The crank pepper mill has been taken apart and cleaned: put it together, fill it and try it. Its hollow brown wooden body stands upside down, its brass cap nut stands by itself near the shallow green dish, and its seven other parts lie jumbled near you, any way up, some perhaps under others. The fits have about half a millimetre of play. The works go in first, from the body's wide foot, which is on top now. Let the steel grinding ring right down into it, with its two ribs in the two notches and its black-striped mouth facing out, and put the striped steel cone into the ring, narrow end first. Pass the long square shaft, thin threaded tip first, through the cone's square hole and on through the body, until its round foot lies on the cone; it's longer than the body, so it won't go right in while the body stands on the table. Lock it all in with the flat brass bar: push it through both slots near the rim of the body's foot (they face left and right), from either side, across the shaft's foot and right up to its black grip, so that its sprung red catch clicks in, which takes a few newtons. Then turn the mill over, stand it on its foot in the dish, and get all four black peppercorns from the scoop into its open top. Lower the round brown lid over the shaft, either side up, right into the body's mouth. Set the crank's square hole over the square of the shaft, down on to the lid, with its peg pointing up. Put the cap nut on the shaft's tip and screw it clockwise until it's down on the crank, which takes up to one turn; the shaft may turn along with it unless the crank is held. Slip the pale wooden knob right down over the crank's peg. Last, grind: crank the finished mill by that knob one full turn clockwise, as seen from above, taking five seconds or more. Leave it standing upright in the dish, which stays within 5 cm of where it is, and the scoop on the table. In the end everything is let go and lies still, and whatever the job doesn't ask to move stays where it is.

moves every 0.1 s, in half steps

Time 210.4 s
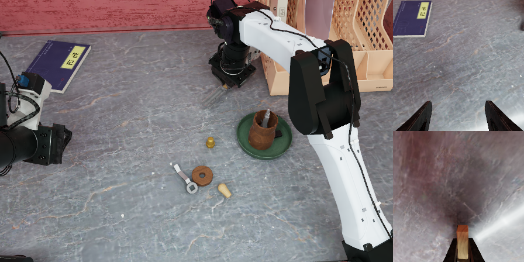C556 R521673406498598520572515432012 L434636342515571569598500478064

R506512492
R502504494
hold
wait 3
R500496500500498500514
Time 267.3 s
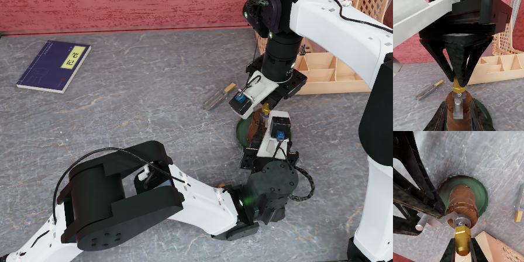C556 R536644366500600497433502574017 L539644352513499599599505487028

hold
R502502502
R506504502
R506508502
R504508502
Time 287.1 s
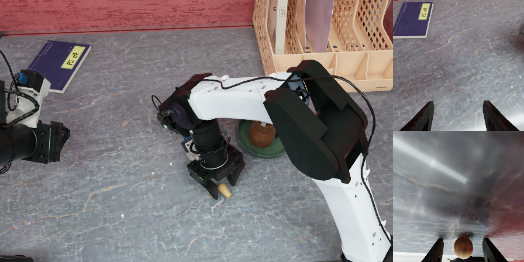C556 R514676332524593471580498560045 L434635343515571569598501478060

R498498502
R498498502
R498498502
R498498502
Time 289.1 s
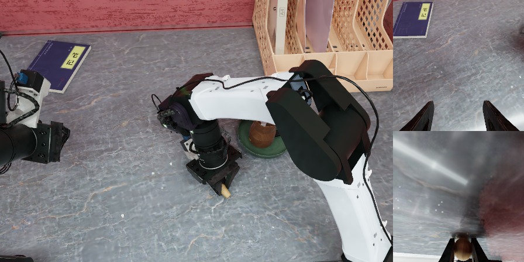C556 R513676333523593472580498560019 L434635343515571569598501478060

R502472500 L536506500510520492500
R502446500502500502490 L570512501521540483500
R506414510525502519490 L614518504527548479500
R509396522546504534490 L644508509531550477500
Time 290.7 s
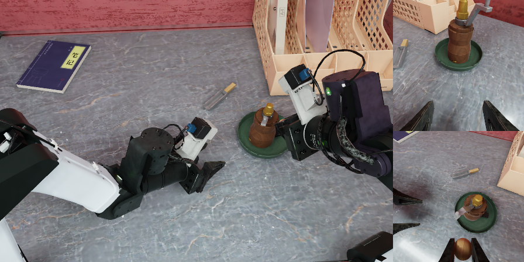C556 R540636349461565565587503550019 L512660343578537550555495417060

R465468554541492522490 L592446510538540462500
R472458547533494516490 L554442505529528471500
R478452539527494513490 L524438503521514479500
R482462531522496509490 L516450507517508485500
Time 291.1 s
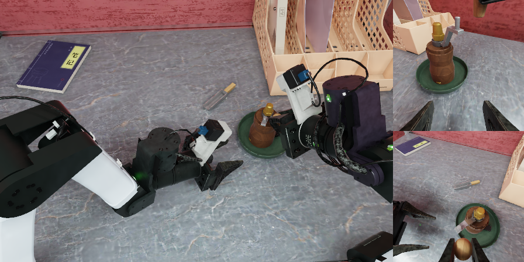C556 R537634352456556570586503551019 L519658342588524542543498410060

R487472525516496507490 L512464507510504491500
R489476523514496507490 L510472508508502492500
R489478521512496505490 L506478508506502494500
R491478518512498505490 L504486506
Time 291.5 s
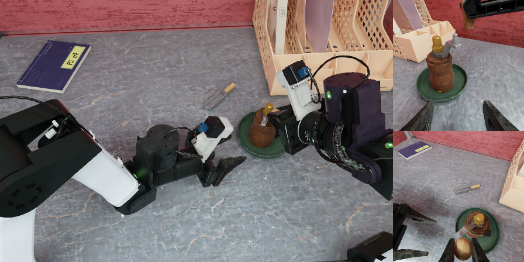C556 R537633354455553571585502552019 L520655343589519541542500409060

R493482512510498504490 L500496502
R496484508508500504490
R498492504
hold
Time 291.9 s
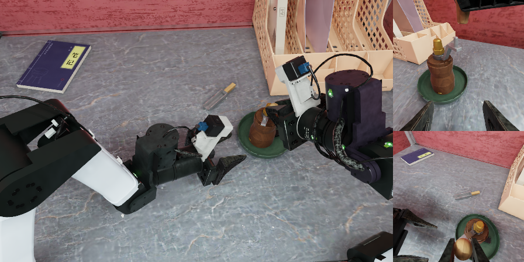C556 R536631355453549573585502553019 L520654344589518541542501409060

hold
R502504498
R502504498
R502504498
R502504498
hold
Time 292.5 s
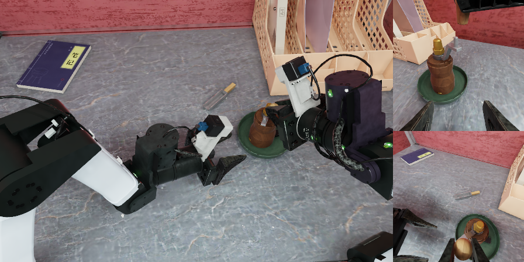C556 R536631355453549573585502553019 L520654344589518541542501409060

hold
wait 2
R496502502496500500490
R492504504494500502490
R486506505490502504490
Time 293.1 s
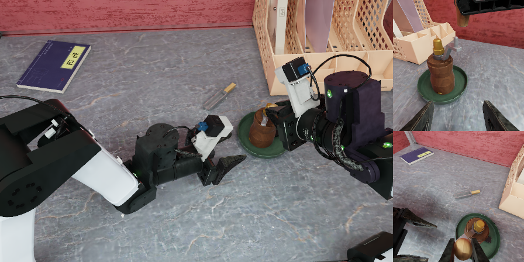C556 R536632355453550573585502553019 L520654344589518541542501409060

R484506509490502506490
R480500509490502508490
R484490509496500506490
R488482509
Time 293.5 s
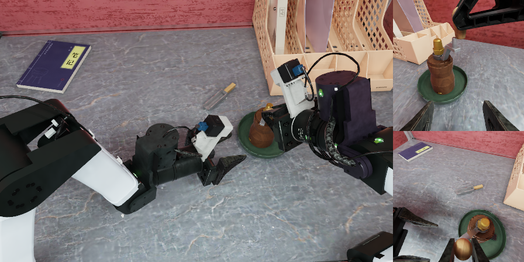C556 R535635356454554570585506551019 L520654344589518541542501409060

R490480508
R490480508
R490480508
R490480508
R490482506
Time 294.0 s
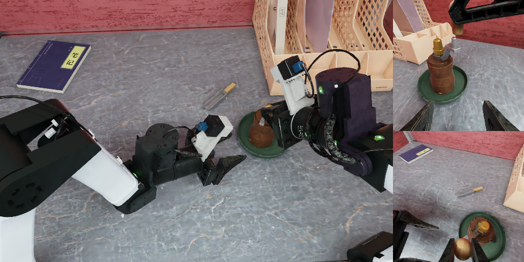C556 R534633356453553571585507551019 L520654344589518541542501409060

R494490502
hold
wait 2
R494502500
R492504500
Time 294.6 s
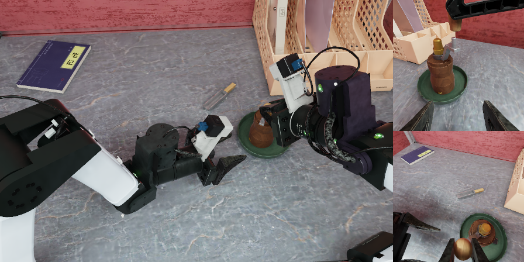C556 R533633357452553570585507552019 L520654344589518541542501409060

R492504500
R498504502
R502502504
R504504504
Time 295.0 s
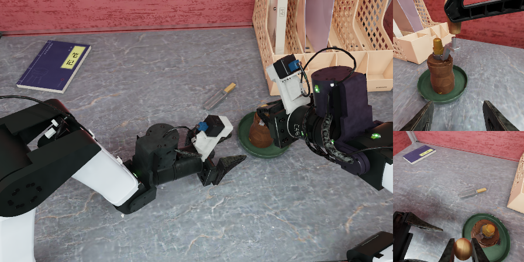C556 R532633356452553570585508553019 L520654344589518541542500409060

R504506504
R504506502
R504508502
R504508502
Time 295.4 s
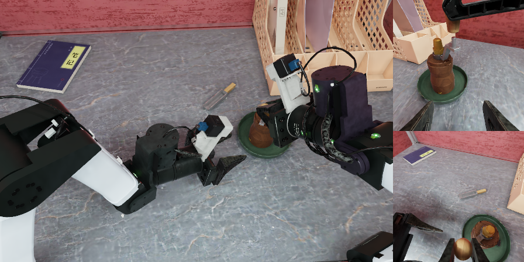C556 R532633357451552570585508553019 L520654344589518541542500409060

R504508500
R504510500
R504510498
R504508498
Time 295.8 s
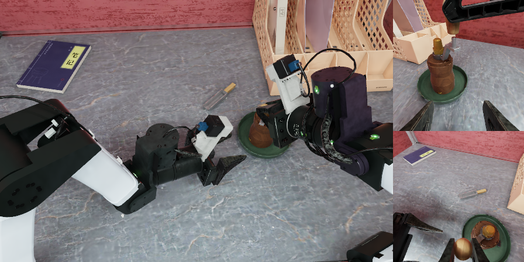C556 R532633357451552570585508553019 L520654344589518541542500409060

R502504500
hold
hold
hold
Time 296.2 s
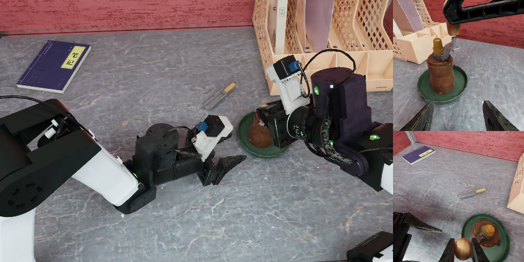C556 R532634357452553570585508552019 L520654344589518541542500409060

hold
R502502500
R504500502
R504500502
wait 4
R502502500
R502506500
R500508500
R500510500
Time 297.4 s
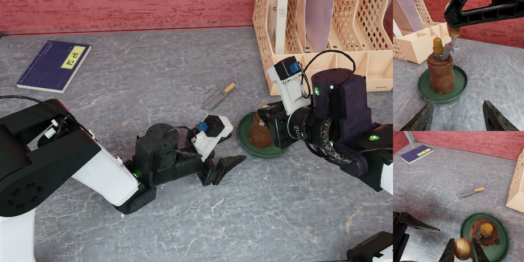C556 R533635357453553570585508552019 L520654343589518541542500409060

R498508500
R498508498
R498508498
R500508498
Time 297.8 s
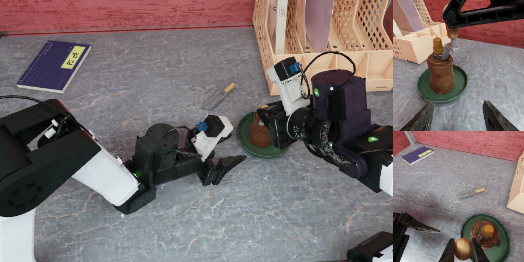C556 R532635357452552571585508552019 L520654343589518541542500409060

R500508498
R500508498
R500508498
R500508498
R502508496
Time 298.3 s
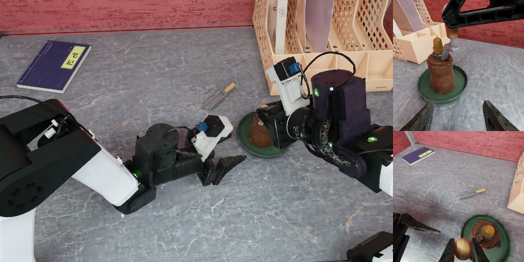C556 R532635357452551571585508552019 L520654343589518541542500409060

R502508496
R502508496
R502508496
R502508496
R502506496
R502506496
R502506496
R502506496
R502506498
R502506498
